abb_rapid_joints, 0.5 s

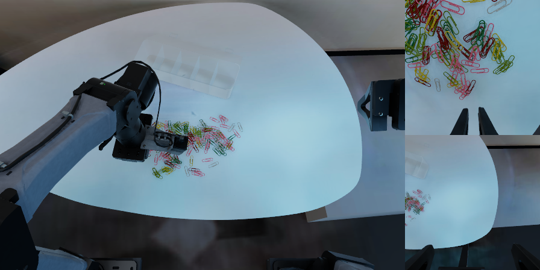R joints -12 75 98 -84 -5 -13, 270 -293 301, 47 -1 -88, 2 -100 2, 92. L joints -21 95 66 -58 0 76, 279 150 62, 4 -1 -100, -99 13 -4, 14. Camera 60 6 695, 37 0 -93, 0 -100 0
T_ROB_R: MoveAbsJ [-12.5,75.4,98.0,-84.5,-4.6,-12.8], vmax, fine, tool0;
T_ROB_R: g_MoveTo 92.0;
T_ROB_L: MoveAbsJ [-20.8,95.3,65.8,-57.7,0.2,76.5], vmax, fine, tool0;
T_ROB_L: g_MoveTo 13.9;

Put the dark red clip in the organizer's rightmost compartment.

T_ROB_L: MoveAbsJ [-22.7,96.9,61.9,-49.6,0.5,105.2], vmax, fine, tool0;
T_ROB_L: g_MoveTo 15.0;
